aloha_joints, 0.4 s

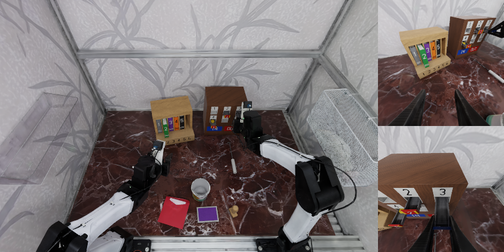R joints 17 102 67 9 15 8, 512 -194 184, 91 0 -42, 0 -100 -1, 28. L joints -27 64 26 18 -7 -3, 328 159 167, 88 -32 -35, -33 -94 0, 51. Camera -119 59 889, 64 0 -77, -1 -100 0
[-0.472, 1.112, 0.447, 0.308, -0.131, -0.057, 0.55, 0.303, 1.772, 1.168, 0.151, 0.264, 0.141, 0.30]

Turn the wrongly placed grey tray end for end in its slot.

[-0.472, 1.112, 0.447, 0.308, -0.131, -0.057, 0.55, 0.288, 1.822, 1.254, 0.086, 0.244, 0.142, 0.00]
